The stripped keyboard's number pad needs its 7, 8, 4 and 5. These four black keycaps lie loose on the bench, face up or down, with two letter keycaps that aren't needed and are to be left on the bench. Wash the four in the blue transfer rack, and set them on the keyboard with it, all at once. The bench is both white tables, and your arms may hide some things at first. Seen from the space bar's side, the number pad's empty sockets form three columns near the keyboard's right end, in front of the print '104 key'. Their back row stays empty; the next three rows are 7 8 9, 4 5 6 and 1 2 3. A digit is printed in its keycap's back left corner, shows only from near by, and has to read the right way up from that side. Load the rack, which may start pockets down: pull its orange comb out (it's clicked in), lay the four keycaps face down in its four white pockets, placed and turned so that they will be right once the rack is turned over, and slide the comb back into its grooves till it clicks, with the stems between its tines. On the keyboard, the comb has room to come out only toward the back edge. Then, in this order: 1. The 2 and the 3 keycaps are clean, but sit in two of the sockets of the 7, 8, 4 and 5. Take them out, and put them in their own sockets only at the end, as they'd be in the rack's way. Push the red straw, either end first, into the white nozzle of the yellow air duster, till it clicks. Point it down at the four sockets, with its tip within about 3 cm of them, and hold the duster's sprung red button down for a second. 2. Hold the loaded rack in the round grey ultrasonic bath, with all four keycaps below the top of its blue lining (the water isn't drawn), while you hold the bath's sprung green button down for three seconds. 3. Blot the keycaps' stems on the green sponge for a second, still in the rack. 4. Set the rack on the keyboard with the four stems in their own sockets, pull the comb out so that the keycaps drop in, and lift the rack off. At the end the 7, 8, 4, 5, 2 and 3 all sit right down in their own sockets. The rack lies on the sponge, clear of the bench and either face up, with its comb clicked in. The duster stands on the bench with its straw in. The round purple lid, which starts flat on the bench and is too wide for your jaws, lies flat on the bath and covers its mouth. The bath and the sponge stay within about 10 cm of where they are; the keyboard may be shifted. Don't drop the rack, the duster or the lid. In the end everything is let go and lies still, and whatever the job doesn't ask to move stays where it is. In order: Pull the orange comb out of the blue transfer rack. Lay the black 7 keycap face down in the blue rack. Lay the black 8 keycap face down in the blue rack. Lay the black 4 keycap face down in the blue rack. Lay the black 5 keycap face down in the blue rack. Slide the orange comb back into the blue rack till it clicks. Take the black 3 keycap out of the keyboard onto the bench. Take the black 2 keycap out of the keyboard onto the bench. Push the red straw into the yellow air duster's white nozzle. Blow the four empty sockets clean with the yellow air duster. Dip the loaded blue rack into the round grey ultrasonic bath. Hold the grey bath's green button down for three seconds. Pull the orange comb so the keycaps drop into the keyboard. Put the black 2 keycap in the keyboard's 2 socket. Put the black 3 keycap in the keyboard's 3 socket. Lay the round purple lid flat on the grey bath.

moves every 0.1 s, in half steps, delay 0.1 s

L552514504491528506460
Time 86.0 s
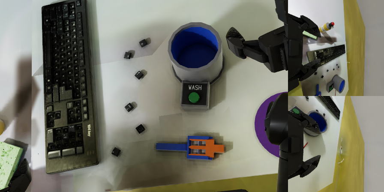C568 R520674345469558575593503536093e521635214 L389673278506558582600500492093e377603149

L605530509484556510460
L627524518486566509460
L627526516486566509462
L629526517489568507477
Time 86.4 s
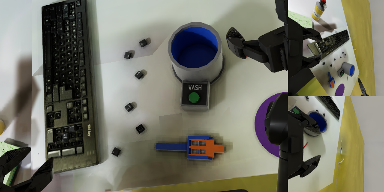C568 R520674345469558575593503536093e521635214 L415682279537570561584502446042e362613167

L629526517493570504487
L624532514495570503495
L622532513498570500500
L622534513499570496500
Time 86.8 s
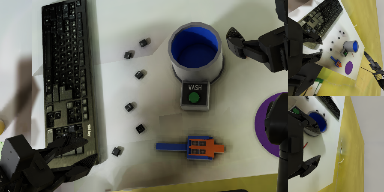C568 R520674345469558575593503536093e521635214 L441688281562571533547500412033e354622195

L622536513501570494500
L620536513504568489500
L622536513505566485500
L585550511502548491500
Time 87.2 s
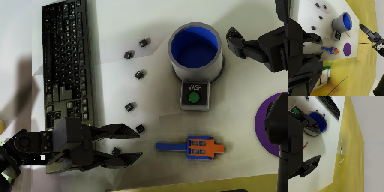C568 R520674345469558575593503536093e521635214 L464693282576565503505499400033e358627216

L553558508501528496500
L523538501500512498500
L506514499
hold
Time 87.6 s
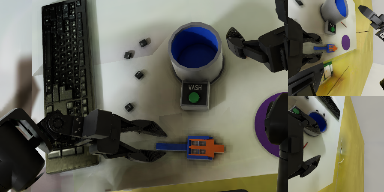C568 R520674345469558575593503536093e521635214 L470700283577563494493500400033e367629226

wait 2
L503524497500502502500
L503550495
L501544496
L500524498
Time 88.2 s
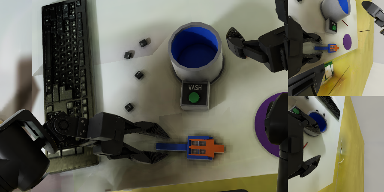C568 R520674345469558575593503536093e521635214 L470707283577564493491500400033e368630227

L500506502
hold
L500502502500500500468
L500502502500500500468
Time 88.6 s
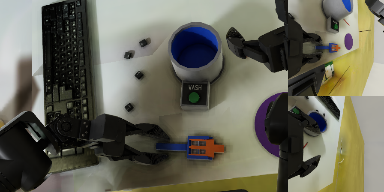C568 R520674345469558575593503536093e521635214 L471708283577564493491500400019e369630227

L500500500500500500478
L500500498500500500487
L500500498500500500486
L500500498500500500486
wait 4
R471478488517480484460 L500488502
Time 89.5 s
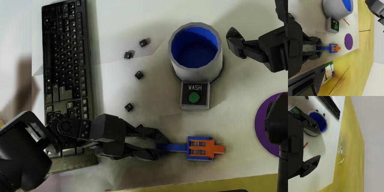C568 R520674345469558575593503536093e523634212 L471708283577564493491500400015e369630227

R441458477535460465460 L500478502
R427460459538452460460e578468429 L499450502498498499490
R429464459536452461465e590460444 L495428503495496497490
R429464459538454458479 L476410522479484482490
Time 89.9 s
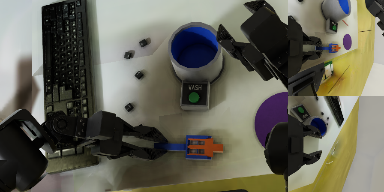C568 R507663340458545579574466558046e532630203 L470699283577564493493498400015e366629226

R427462461542456460489 L457408535464474467490
R427460461544460461500 L432416551455466465490
R432462464544462461500 L428418552448464463490
R430460465546464461500 L428416554444468462490
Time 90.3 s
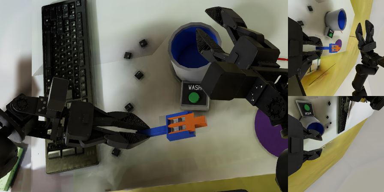C568 R492653333446532578539428557035e543624199 L460680289592538493508464407015e362628223

R433456466550466460500 L428416554443474460490
R428454465553468461500 L429414556443478460490
R429452467555472463500 L431412555441482458490
R429452467555474465500 L431410555441490458490
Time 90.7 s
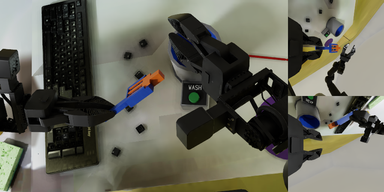C568 R478643327437519575504404528035e549621200 L446662298600507498504425433015e360627226

R428450465558474466500 L433412555441494456490
R429450469556476467500 L433410557441496456490
R428450474556478468500 L433410555440498454490
R430464498539484481500 L460446538467498475490
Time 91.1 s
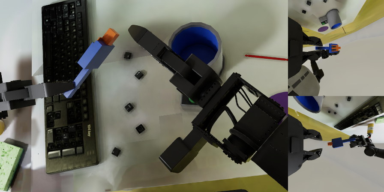C568 R464633321427506568477404484035e550621202 L433644307597474503476407473015e361624235

R435482521518492490500 L488486517492498494490
R464490521507498496500 L501498504
R487494507
L500496502
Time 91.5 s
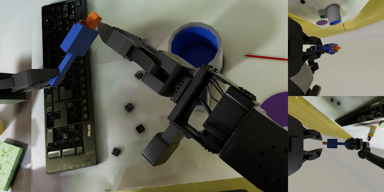C568 R456631323425504566474407476035e548624208 L431642309596472505474406476015e361622239

L500496502
L500496502
L500496502
L500496502
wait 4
R488502511
R474504522
R469502526503500503500
R469500526
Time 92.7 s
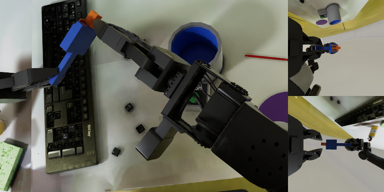C568 R451632328425503567474407475035e544626211 L431642309596472505474407476015e361622239

R475500518
R486498511
R495500505
hold
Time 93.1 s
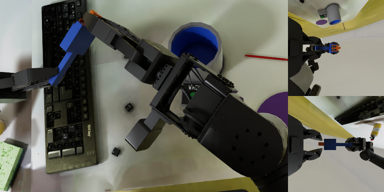C568 R449632330425502567475407475035e542628214 L431642309596472505474407476015e361622239

R500500500498500500465
R500502500498500500465
R500500500500500500476
R500498500500500500486
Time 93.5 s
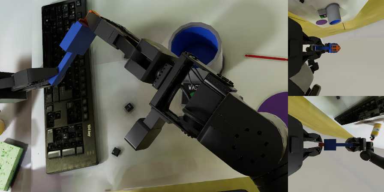C568 R449632330426503567475406476016e542628214 L431642309596472505474407476015e361622239

R498498499500500500486
R500498498500500500486
R500498498
hold
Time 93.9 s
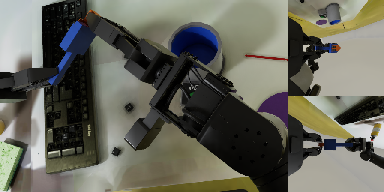C568 R449632330426503567474406476016e542628214 L431642309596472505474407476015e361622239

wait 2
R505496505
R510494510
R516492515
R519490518
R534484533
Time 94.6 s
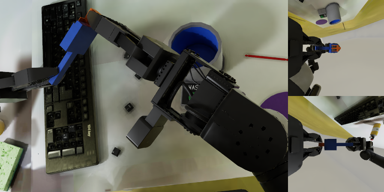C568 R450631331425503566475406476016e543627216 L431641309596471505473407475015e362622239

R543480543
R545478545
R543478543
R527486527
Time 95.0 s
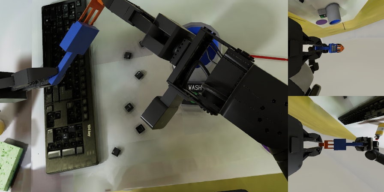C568 R459626340425503567475406476016e546626221 L431642309596471505473407475015e361622239

R511496512
hold
hold
hold
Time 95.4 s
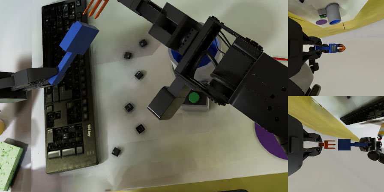C568 R460626341426503567475406476016e549624223 L432643309597475506477407472015e361624233

hold
R508496506 L517538476521490522490
R515492513 L536576453542482542490
R544488486481498480490 L540588435547482544490
R565486454458498460490 L542582435548484546490
R575488433454496453490 L542582435548488548490
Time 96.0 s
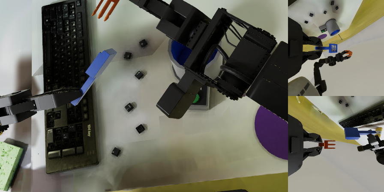C568 R470626335428531562458409496016e558616225 L439663299598507516515421441015e359627214

R571506424452494452490 L544580432548492548490
R570542428454496451490 L548582431544498549490
R565562434456498453490 L551582429542504550490
R559588437457498457490 L552580431543508552490
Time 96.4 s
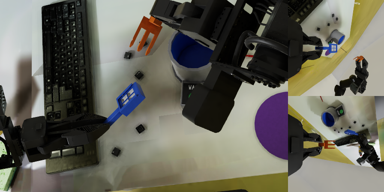C568 R483634322442568545432429521016e569604228 L446679289590535525540452422015e359627198

R554600440460498460490 L551580429541510552490
R549614446463500463490 L554578430536514549490
R544618451468498466490 L553578434532516548490
R541622454470498470490 L539572454519510530490
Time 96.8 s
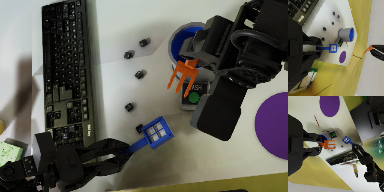C568 R495660309467592520415462536016e570601233 L454700276572561533544496410015e360627192

R535622457471500474490 L529566473509506510490
R531624458471502474490 L511546493
R532626460473500473490 L506522499
R530626460476500475490 L505504503500500500522
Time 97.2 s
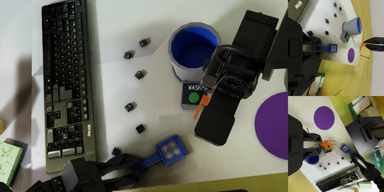C568 R503685301487599502410487542016e564608237 L456708274570563533543500410016e363628192

R530624462476500477490 L502502501500500500522
R518608473482500486490 L502500501500500500519
R507594488492500492490 L502500501500500500508
R501556496
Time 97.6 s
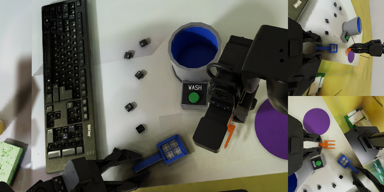C568 R507705297496600493409500542016e558613240 L456708274570563533543500410035e363628192

R497526497 L504498501
R499508502500502500521 L504498501
R496502501500500500521
R498500499500500502518
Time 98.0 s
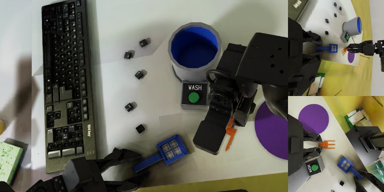C568 R507708297497600492410501543029e556615240 L456708274570563533543500410036e363628192

R498500499500500500507
hold
hold
hold
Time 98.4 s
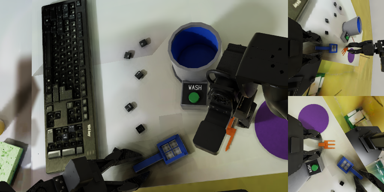C568 R506708297497600492410501543035e556615240 L457708274570563533543500410036e363628192

hold
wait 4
L500490500
L500478500
L495458513500498502500
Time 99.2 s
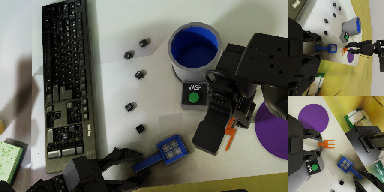C568 R506708297497600492410501543035e556615240 L457706274570563533543500410036e363628192

L488446527499496502500
L479454577497488507496
L467474616494482512500
L468484639496480509500
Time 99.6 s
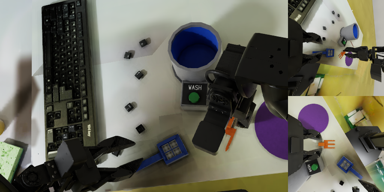C568 R506708297497600492410501543035e556615240 L452698290563569537551499414033e366630200

L467494641496478509500
L472522603496484509500
L485536569499490504500
L490534527497496503500
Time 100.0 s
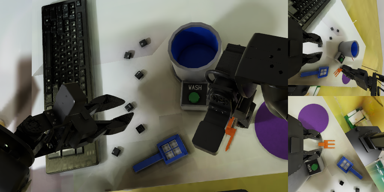C568 R506708297497600492410501543035e556615240 L448702308556572541559500419033e372634210

L496514509
hold
L500502498
L499502496
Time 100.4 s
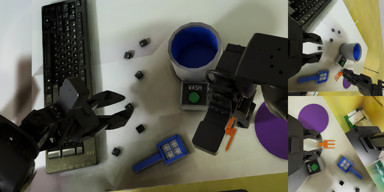C568 R506708297497600492410501543035e556615240 L447703309555573541559500420033e374634212

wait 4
L499518496
L497534495
L497534495
L499520496
L502506500
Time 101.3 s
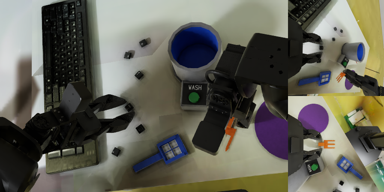C568 R506708297497600492410501543035e556615240 L447708309555573540559500419033e374634212

hold
L500502500500500500495
L500502500500500500495
L500502500500500500492
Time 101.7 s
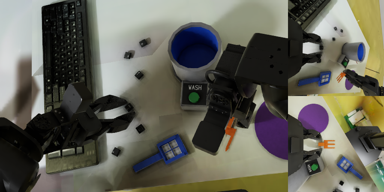C568 R506708297497600492410501543035e556615240 L447708309555573540559500419030e374634212

L500502500500500500492
L500502500500500500492
L500502500500500500492
L500502500500500500492
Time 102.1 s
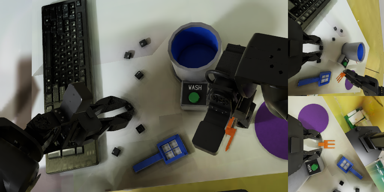C568 R506708297497600492410501543035e556615240 L447708309555573541559500419019e374634212

L500502498500500500492
L498502499500500500492
L498502499500500500493
L498502499500500500495
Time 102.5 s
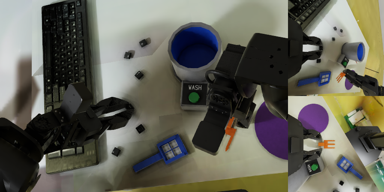C568 R506708297497600492410501543035e556615240 L447708309555573541559500419015e374634212

L498502500500500502495
L496502501500500502506
hold
L496502499
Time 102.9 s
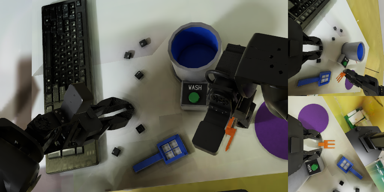C568 R506708297497600492410501543035e556615240 L447708309555573541559500419015e374634212

L496502499
L496502501
L496502501
hold
L496502499
L496502499
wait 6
R500490500 L500490500
R500478500 L500480500
R491456504500506508500 L502454501498498490500
R481438506502512516500 L501434504498494482500
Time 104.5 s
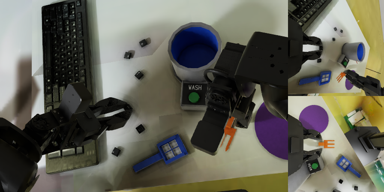C568 R505703296494599491410498544035e557614239 L447704308556573540560498420015e373634210

R453442511506526536484 L489436507496484464500
R429454510506538554484 L486444503489478445500
R422460508501542559488 L474456504484476438500
R422460508499542560495 L473456508483476436500
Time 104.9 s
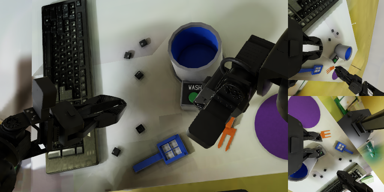C568 R490692299459591500429468563021e560614231 L446692308573553543563470429015e373634204

R418460509496540563500 L471458509481478437500
R419462506492538563500 L473458506481482435500e505500497
R420464510489536566500 L473456508479488435500e497500515
R420464510485532567500 L471462507477494438500
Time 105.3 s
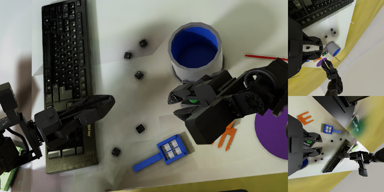C568 R470682301419557514476446581019e555620222 L441682307587517546543429445015e375634203

R421464512481528568500 L472456513477498436500
R417462513481524568500 L476456510475502436500
R417466515482520564500 L476454512475504436500
R418468517481516562500 L478454511477506436500
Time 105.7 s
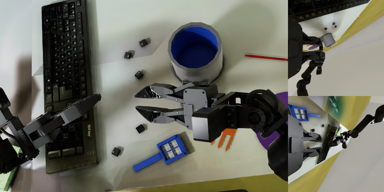C568 R452673303404515524515456589019e541628221 L436673307589482543501408460015e375634211

R419482521488510538500 L486474511488502464500e490494547
R419496521493504516500 L496494511496500491500e486494518
R455492519499502506500 L502500500
R485498508 L501496504
